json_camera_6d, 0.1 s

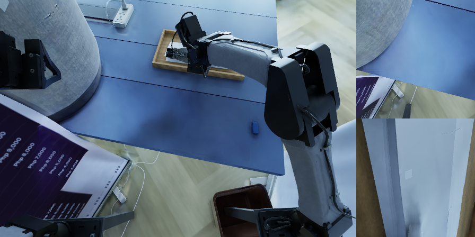R 84 -228 667, 16 -27 95, 15 -94 -29, 9. L -260 -75 298, -2 -4 100, 100 -5 2, 92. Camera 542, 0 -43 -90
{"right": {"position": [0.084, -0.228, 0.667], "rotation": [-0.975, -0.193, 0.110, 0.154, -0.944, -0.291], "gripper": 0.009}, "left": {"position": [-0.260, -0.075, 0.298], "rotation": [-0.050, -0.998, -0.043, 0.998, -0.051, 0.022], "gripper": 0.092}}

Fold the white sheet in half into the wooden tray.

{"right": {"position": [0.084, -0.228, 0.667], "rotation": [-0.975, -0.193, 0.110, 0.155, -0.944, -0.291], "gripper": 0.034}, "left": {"position": [-0.260, -0.075, 0.298], "rotation": [-0.050, -0.998, -0.043, 0.998, -0.051, 0.022], "gripper": 0.092}}
